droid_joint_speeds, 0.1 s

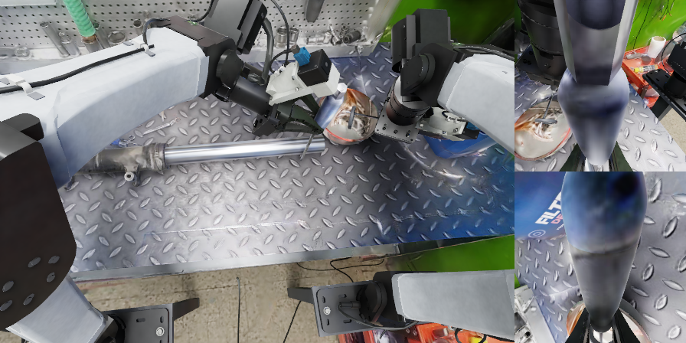R joints -6 89 59 -41 22 110, 324 -328 94, 26 -40 -88, -81 41 -42, 21. L joints -33 112 85 -34 64 62, 281 -136 180, -31 -87 -39, -93 36 -6, 21. Camera 59 0 552, 37 -8 -93, -10 -99 5

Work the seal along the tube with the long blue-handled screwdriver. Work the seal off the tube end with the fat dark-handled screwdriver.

[0.04, 0.09, 0.02, 0.04, 0.05, 0.04, 1.00, 0.00, 0.00, 0.00, 0.00, 0.00, 0.00, 1.00]
